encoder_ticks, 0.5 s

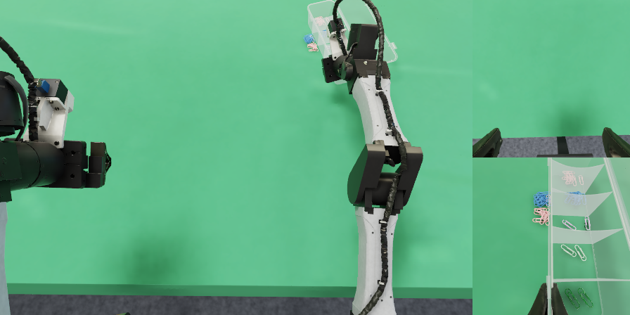R joints -3 160 150 -33 -6 -19, 697 -250 62, 73 7 -68, 24 -96 16, 6. L joints 12 76 98 -84 6 12, 272 269 301, 46 -1 -89, -2 -100 0, 93. Camera 49 13 779, 44 0 -90, 1 -100 0
2011,3864,3759,1667,1980,1837,6,2182,2918,3159,1087,2115,2181,93

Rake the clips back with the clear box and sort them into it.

2024,3856,3767,1606,1922,1784,1,2182,2918,3159,1087,2115,2181,93
